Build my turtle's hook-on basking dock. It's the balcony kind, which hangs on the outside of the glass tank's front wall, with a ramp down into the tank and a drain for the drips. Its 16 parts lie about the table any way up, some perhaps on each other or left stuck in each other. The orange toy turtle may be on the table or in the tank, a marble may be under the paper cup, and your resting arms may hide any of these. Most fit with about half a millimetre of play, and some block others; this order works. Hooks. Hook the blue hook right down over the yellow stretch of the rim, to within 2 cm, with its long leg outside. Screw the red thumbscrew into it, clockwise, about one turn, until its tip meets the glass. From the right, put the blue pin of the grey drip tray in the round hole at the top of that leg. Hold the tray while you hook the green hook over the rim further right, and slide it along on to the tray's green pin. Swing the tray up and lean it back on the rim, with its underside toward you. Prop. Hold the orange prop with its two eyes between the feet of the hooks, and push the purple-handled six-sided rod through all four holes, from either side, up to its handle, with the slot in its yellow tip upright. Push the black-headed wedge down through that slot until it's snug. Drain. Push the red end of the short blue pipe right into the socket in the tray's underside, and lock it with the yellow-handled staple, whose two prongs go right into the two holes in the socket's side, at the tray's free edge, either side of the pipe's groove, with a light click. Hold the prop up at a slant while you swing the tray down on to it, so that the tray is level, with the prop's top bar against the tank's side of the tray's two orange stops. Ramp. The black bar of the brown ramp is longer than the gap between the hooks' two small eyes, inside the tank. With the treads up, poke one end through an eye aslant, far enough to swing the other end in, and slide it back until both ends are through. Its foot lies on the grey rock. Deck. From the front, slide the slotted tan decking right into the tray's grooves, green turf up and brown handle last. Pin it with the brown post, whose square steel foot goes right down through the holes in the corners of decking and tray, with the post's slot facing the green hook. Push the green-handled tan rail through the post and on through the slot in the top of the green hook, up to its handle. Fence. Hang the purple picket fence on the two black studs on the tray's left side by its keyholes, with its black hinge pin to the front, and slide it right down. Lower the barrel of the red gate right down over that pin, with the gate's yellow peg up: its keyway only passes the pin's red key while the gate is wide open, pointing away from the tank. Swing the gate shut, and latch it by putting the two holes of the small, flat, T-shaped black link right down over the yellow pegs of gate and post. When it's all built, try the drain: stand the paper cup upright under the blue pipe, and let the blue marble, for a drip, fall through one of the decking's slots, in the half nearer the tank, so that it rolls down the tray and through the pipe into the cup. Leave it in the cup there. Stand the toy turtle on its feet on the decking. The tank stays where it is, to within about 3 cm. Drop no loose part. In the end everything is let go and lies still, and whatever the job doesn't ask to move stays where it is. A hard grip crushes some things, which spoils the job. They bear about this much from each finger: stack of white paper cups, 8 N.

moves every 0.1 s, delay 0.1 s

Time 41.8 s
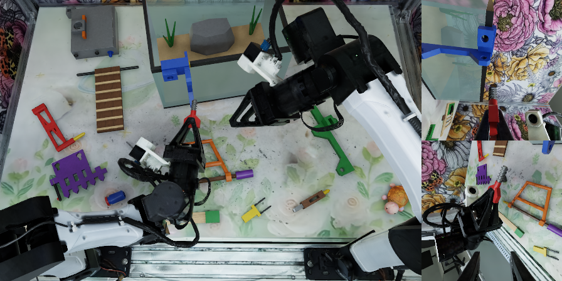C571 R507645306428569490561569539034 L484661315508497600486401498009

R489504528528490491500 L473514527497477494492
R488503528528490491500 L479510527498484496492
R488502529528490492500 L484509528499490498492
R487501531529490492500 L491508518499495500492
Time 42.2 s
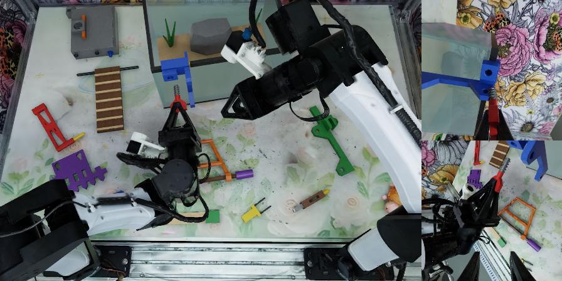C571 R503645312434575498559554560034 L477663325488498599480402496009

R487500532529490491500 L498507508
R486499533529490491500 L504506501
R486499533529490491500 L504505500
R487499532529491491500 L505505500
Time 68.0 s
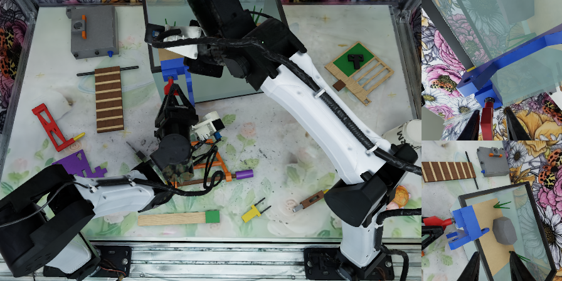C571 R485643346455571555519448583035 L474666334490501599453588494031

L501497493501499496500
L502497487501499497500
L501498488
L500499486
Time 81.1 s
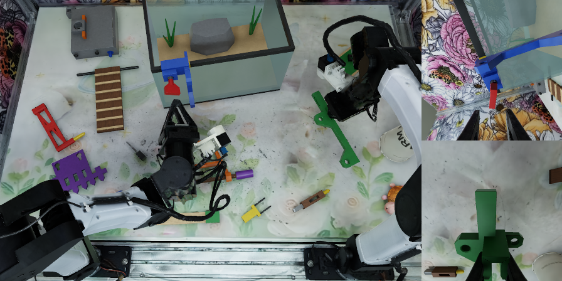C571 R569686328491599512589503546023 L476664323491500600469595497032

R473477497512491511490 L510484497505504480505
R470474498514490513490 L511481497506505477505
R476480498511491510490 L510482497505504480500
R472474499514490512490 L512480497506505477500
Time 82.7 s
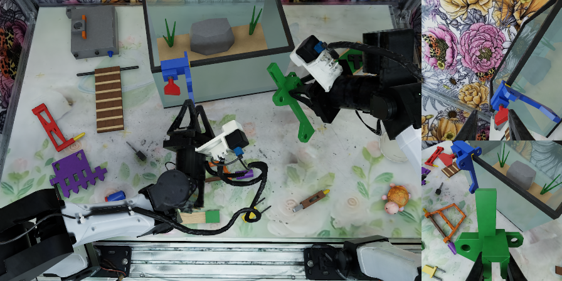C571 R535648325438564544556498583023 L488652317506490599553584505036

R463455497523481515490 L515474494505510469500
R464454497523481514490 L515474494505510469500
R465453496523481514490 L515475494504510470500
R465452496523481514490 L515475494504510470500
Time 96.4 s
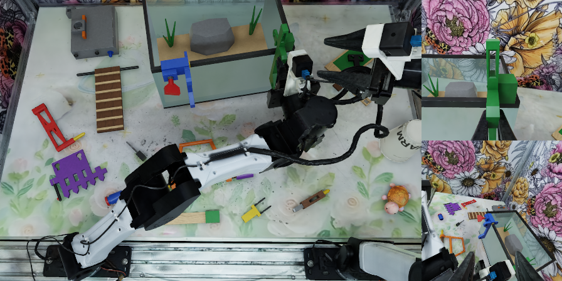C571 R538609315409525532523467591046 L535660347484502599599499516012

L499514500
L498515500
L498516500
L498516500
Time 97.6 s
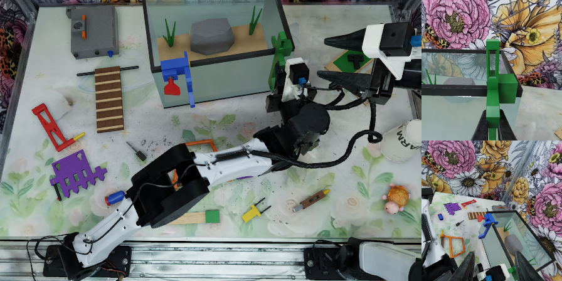C571 R538609315409525532523467591046 L535665348484501599599498516012

L498509499
L499507500
L500503500
hold
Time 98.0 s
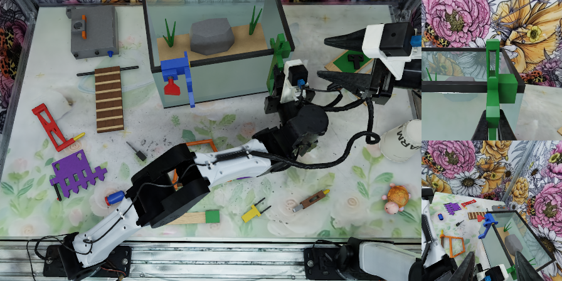C571 R538609315409525532523467591046 L535667347483501599599499517012

L500502500
hold
hold
hold
hold
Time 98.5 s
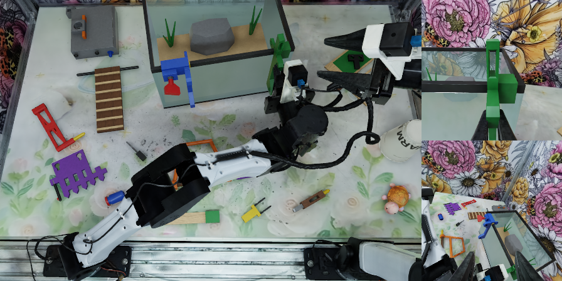C571 R538609315409525532523467591046 L535667347484501599599499517012

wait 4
L500502500500500501524
L500502500500500501524
L500501500500500501519
L501497500
L501496500
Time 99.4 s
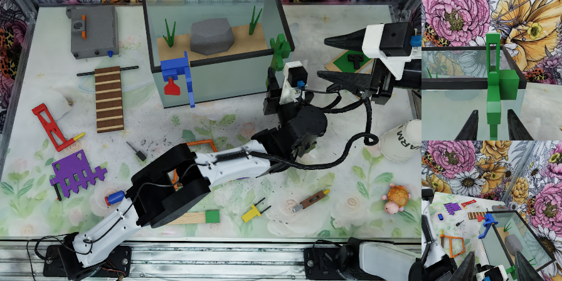C571 R538609315409525532523467591046 L534669347483501599599502516034

L501496500
L502496494
L504496487
L504497488
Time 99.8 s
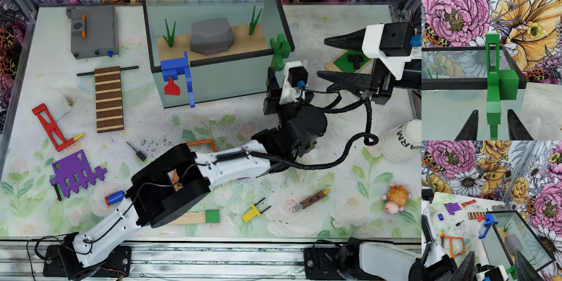C571 R538609315409525532523467591046 L534668347483501599599502516034

L503497485
L503495483
L502495483
L501492484
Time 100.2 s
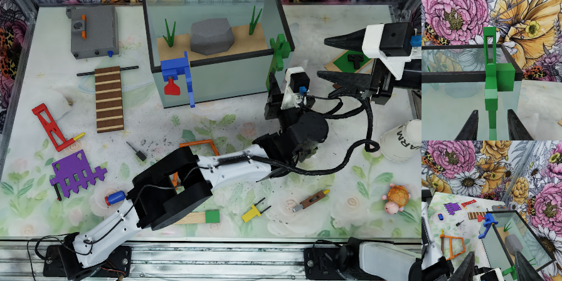C571 R538609315409525532523467591046 L536671344484502599599503516034

L501489485501499497500
L500488486501499497500
L500486486501499496500
L499486486501499496500
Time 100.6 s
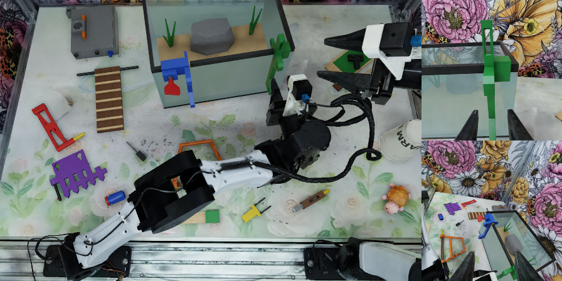C571 R538609315409525532523467591046 L536672341484502599599505516034

L498484489502499496500
L498482492502499496500
L497480494502499495500
L498480495502499495500
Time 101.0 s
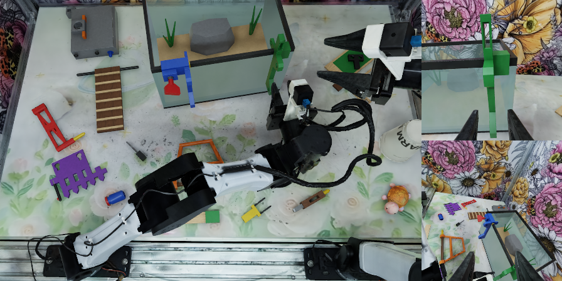C571 R538609315409525532523467591046 L537673339484502599599505516034

L498480495502499495500
L498480495502499495500
L498482495502500495500
L499487496501500496500
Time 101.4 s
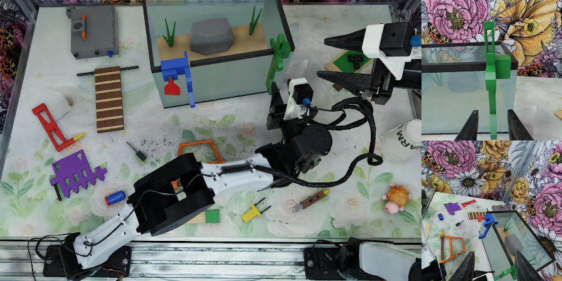C571 R538609315409525532523467591046 L536669339484501599599503516034

L500495498
L500502500
L501505501
L501505501
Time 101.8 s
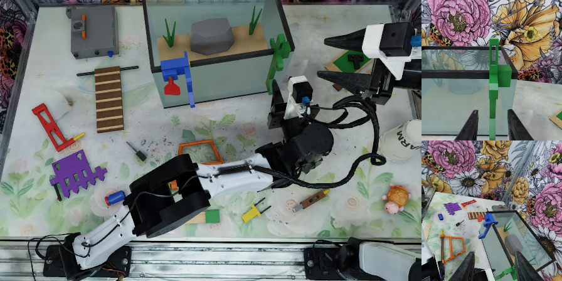C571 R538609315409525532523467591046 L536667338484501599599499516034

L501504501
L501504501
L501503501
L501503501
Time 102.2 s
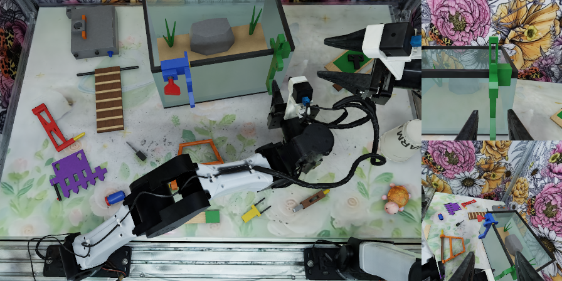C571 R538609315409525532523467591046 L536667338484501599599500516034

L501502501
L501502501
L501502500
L488495500499500501506
L474488500499500502506
L463481499498501503500
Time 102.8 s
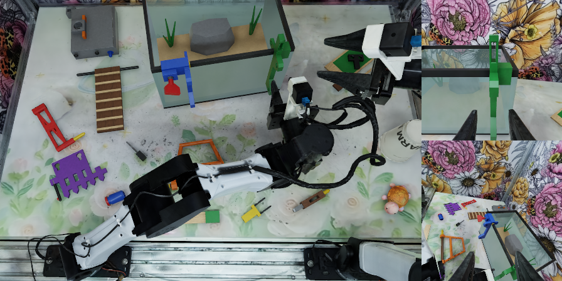C571 R538609315409525532523467591046 L534669337484502599599504516040

L469474501
L469467503500501498507
L467471502499501499507
L461477500497502502500
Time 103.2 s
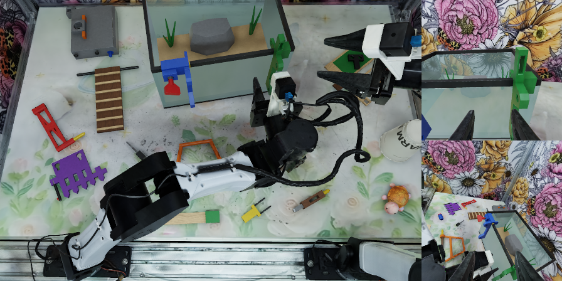C571 R538609315409525532523467591046 L523662337483503598598505517046

L471481501498502501500
L470480501498502501506
L469481500497502502506
L461481500496502503500
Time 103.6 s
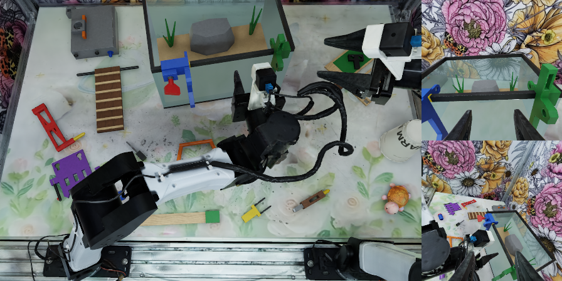C571 R538609315409525532523467591046 L513656338484505599598508516052

L470482501497501501500
L469481500497501501507
L468484499496502502507
L461485499495502504500
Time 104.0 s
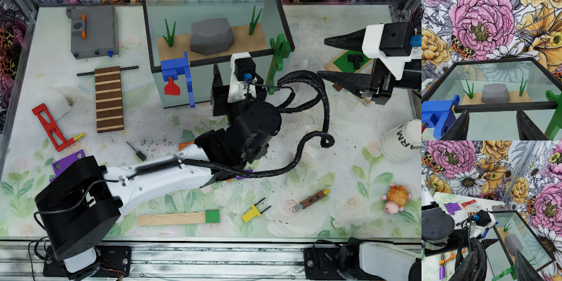C571 R538609315409525532523467591046 L503649338484508598598509516058

L469486500496501502500
L469484500496502501500
L469487498495502502500
L461486498494502503500
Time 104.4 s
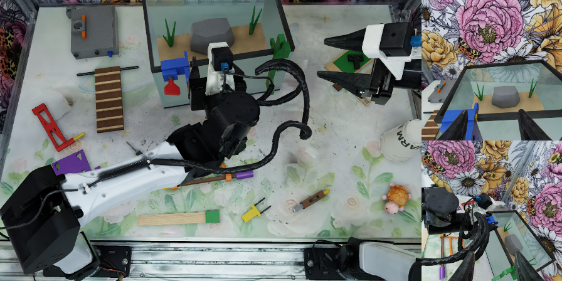C571 R538609315409525532523467591046 L493643338484511598598511515058

L469488498496501502500
L469488499495502502500
L469492499494502502500
L462491500493502503500
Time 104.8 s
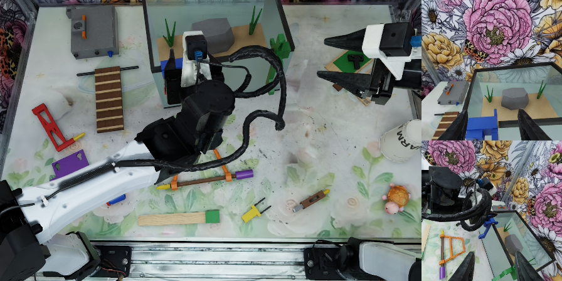C571 R538609315409525532523467591046 L483637339483514598598513515058

L457492502493502502500
L456497505493502502500
L464505506493502502500
L469515510492503502500
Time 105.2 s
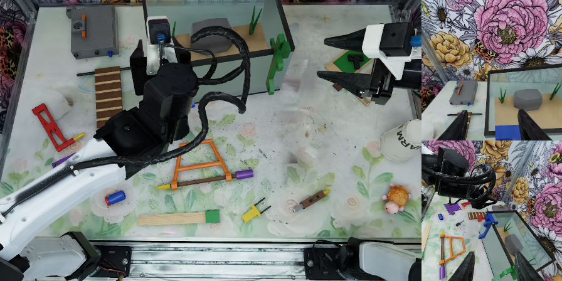C571 R538609315409525532523467591046 L468633341481519596598513517058

L472521514492504502500
L473522515493504502500
L474523517494504501500
L477523518495504500500
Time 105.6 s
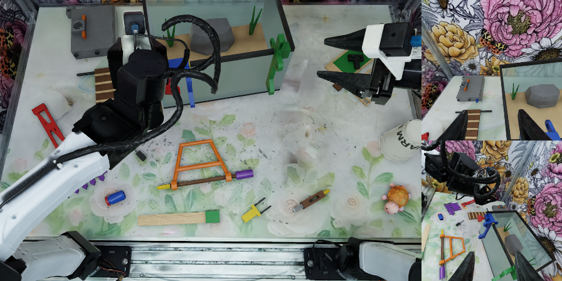C571 R538609315409525532523467591046 L457640347480527594597516516058

L477523521497504499500
L486516516499504499500
L487519518499504498500
L486521521498504498500
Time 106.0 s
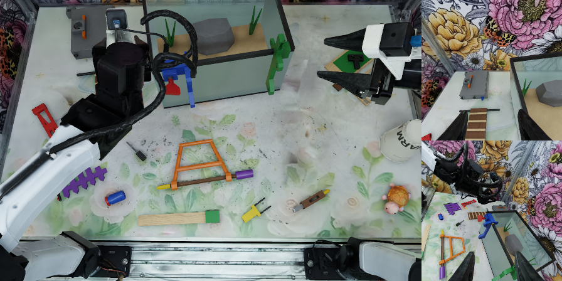C571 R538609315409525532523467591046 L450646352481531593598516515058

L478525525498503498500
L484520519499503499500
L486520518499504499500
L485518520500504498500
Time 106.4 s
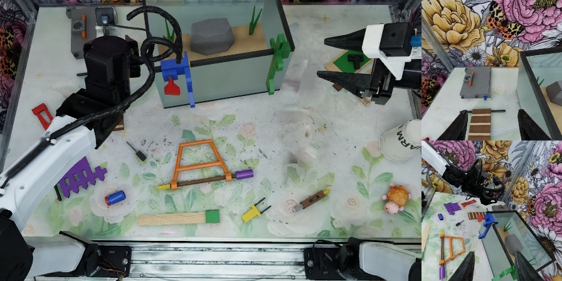C571 R538609315409525532523467591046 L443654358481536591598516514058

L478522525499503498500
L483518519500503498500
L485518519500504498500
L484516521501504498500
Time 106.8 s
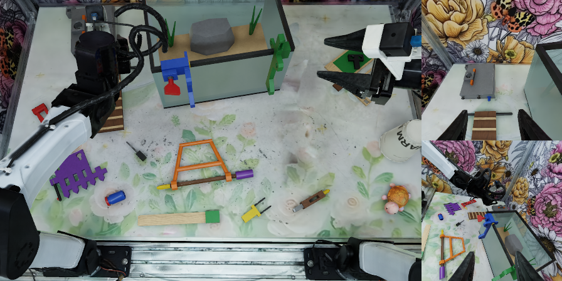C571 R538609315409525532523467591046 L436661364482539590598514514058

L477521525500503498500
L483516520501503498500
L485511521502503498500
L485507524504504497500
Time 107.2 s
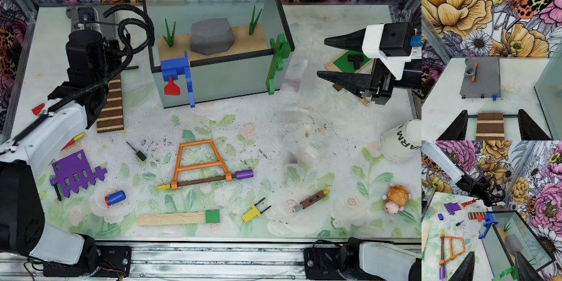C571 R538609315409525532523467591046 L428670369482544588598513514058

L477511529503503497500
L482507523503502498500
L483506524504503498500
L483505526504503497500
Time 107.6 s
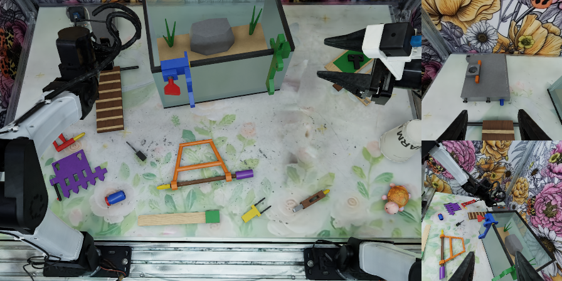C571 R538609315409525532523467591046 L421677375482548586598511514058

L478509530504503497500
L480507523504502498500
L482509522504503498500
L482509525504504497500
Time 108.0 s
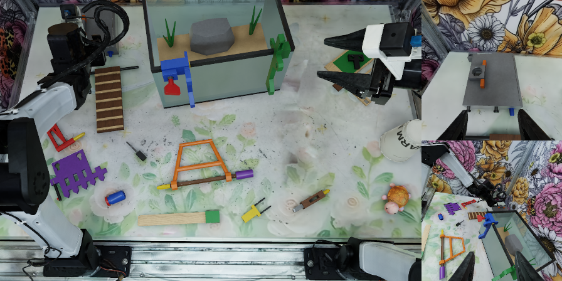C571 R538609315409525532523467591046 L414683381484550585599507514058

L478510529504503497500
L480507523504502498500
L485506519504503498500
L489503518504503499500
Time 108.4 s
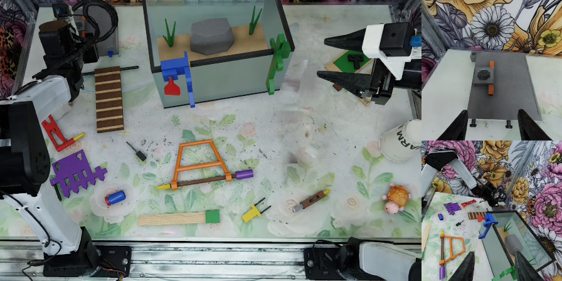C571 R538609315409525532523467591046 L407689387486551585599504514058

L489501519505503499500
L488502517504502499500
L490501514504502499500
L492500513504502500500
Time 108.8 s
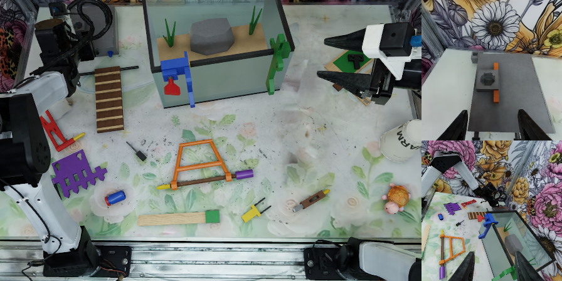C571 R538609315409525532523467591046 L404692391487551585599502514058

L493499511504502500500
L493499511504502500500
L492499511504502500500
L492499511504502500500
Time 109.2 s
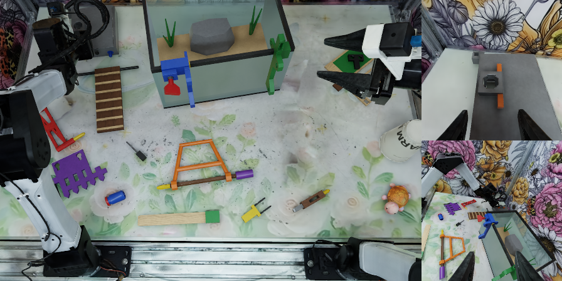C571 R538609315409525532523467591046 L402694392488552585599501514058

L494498509504502500500
L496496508504502501500
L498495507504501501500
L498494507504501501500
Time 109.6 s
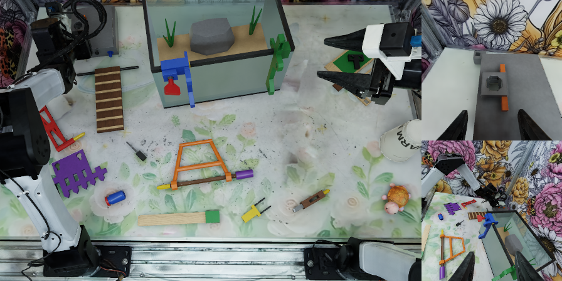C571 R538609315409525532523467591046 L401695393489552585599500513058

L498495507504501501500
L498495506504501501500
L498496505503501501500
L498496503
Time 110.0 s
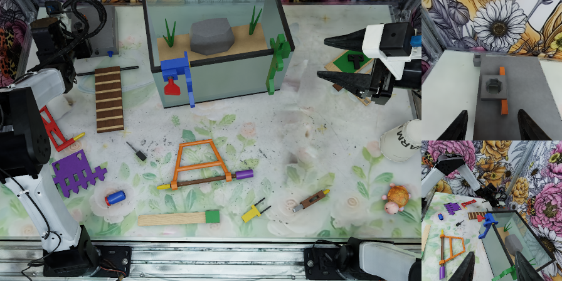C571 R538609315409525532523467591046 L401694394489550586599500513058

L498497502
L499498501
hold
hold
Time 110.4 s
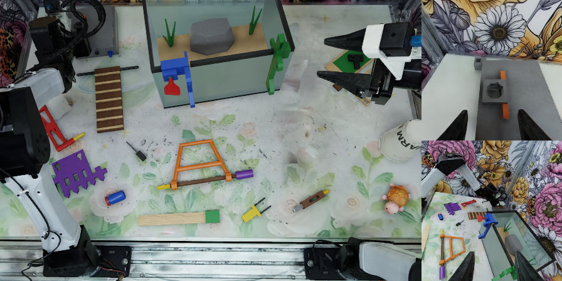C571 R538609315409525532523467591046 L401693395489548587599500513058

hold
L500504504499500500485
L501506507498501500485
L501508508497501500491
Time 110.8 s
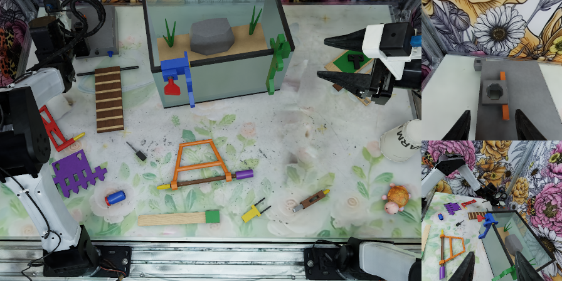C571 R538609315409525532523467591046 L400693397489548587599500512044

L502510506496501500500
L502509502496500500500
L502510502496500500500
L502510502497500500500
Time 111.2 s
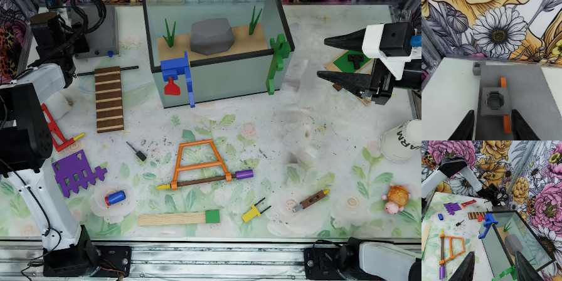C571 R538609315409525532523467591046 L400694399489549587599501512043

L502510504
L502509502
L503507501
L503505499
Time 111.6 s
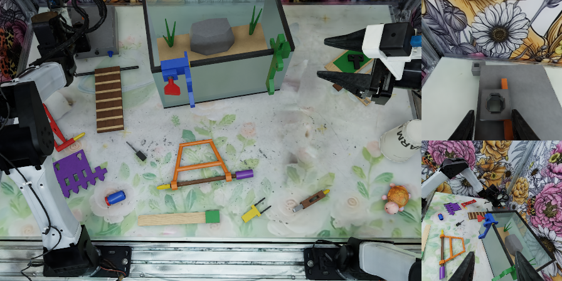C571 R538609315409525532523467591046 L400696401489549587599501512043

L503504498
L503504498
L503505498
L502504498
L501503499
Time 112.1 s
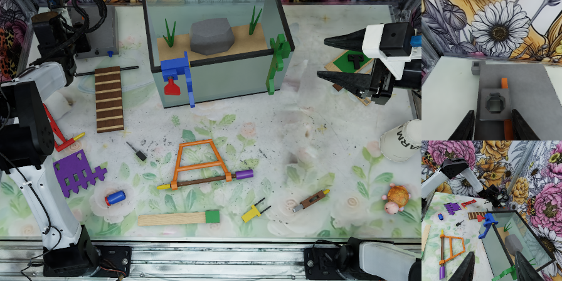C571 R538609315409525532523467591046 L400696400489550586599501512043

L501502499
hold
hold
hold
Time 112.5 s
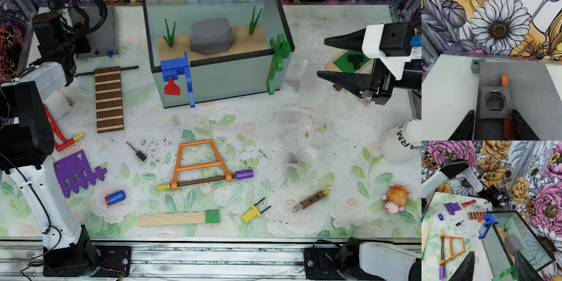C571 R538609315409525532523467591046 L400697400489551586599501512043

L502501501
L503502501
L501504505
L499506508
L498504507
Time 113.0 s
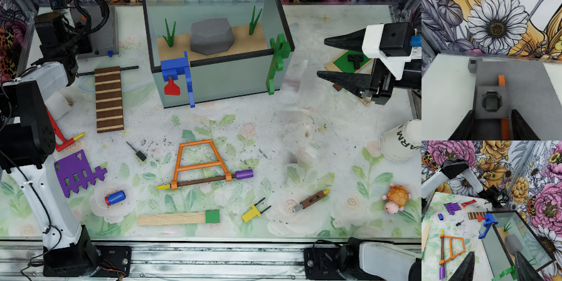C571 R538609315409525532523467591046 L401698401490551586599501511043

L497504506
L497503506
L497502507
L497504507
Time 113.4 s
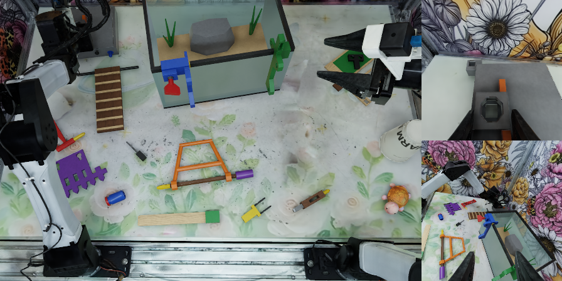C571 R538609315409525532523467591046 L401699404490550586599501511043

L497505507
L497505507
L498504504
L498502501
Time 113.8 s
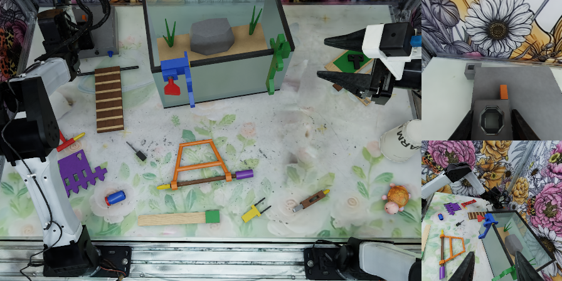C571 R538609315409525532523467591046 L400700406490550586599501511043

hold
hold
hold
L498500500500499500460
L499500500500499500460
